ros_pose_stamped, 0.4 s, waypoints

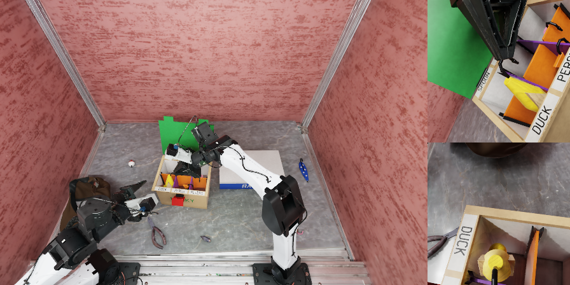R 296 75 215, -11 79 -61, 99 10 -6, 3. L 208 162 235, 79 -51 -33, -56 -39 -73, 59. Camera -117 -56 892, 63 0 -77, 0 -100 1
right_pose: {position: {x: 0.2965, y: 0.0753, z: 0.2145}, orientation: {x: -0.612, y: -0.654, z: -0.278, w: 0.346}}
right_gripper: {position: 0.0033}
left_pose: {position: {x: 0.2075, y: 0.1622, z: 0.2353}, orientation: {x: -0.610, y: 0.544, z: -0.570, w: 0.092}}
left_gripper: {position: 0.0593}

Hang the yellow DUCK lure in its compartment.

right_pose: {position: {x: 0.2951, y: 0.0761, z: 0.1802}, orientation: {x: -0.604, y: -0.661, z: -0.292, w: 0.336}}
right_gripper: {position: 0.0000}
left_pose: {position: {x: 0.2072, y: 0.1624, z: 0.2344}, orientation: {x: -0.610, y: 0.544, z: -0.568, w: 0.092}}
left_gripper: {position: 0.0602}
